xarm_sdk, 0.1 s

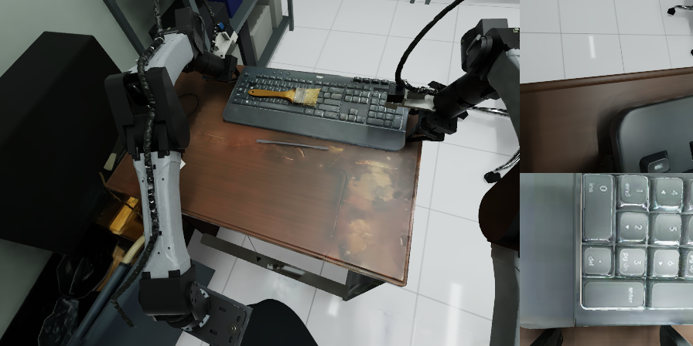R 528 -82 19, 7 38 -92, 99 7 10, 70. L 587 393 16, 54 -28 -79, -12 -96 26, 0. Camera 72 23 567, 38 30 -87, 36 -92 -16
right.set_servo_cartesian([527.7, -82.3, 19.2, 173.5, -21.8, 96.4])
right.set_gripper_position(636)
left.set_servo_cartesian([586.8, 393.5, 16.2, 162.0, -33.3, 3.1])
left.set_gripper_position(0)

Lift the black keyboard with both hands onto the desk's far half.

right.set_servo_cartesian([526.1, -56.2, 34.1, 171.9, -24.7, 98.5])
right.set_gripper_position(631)
left.set_servo_cartesian([584.2, 363.7, 14.2, 158.7, -32.4, 2.7])
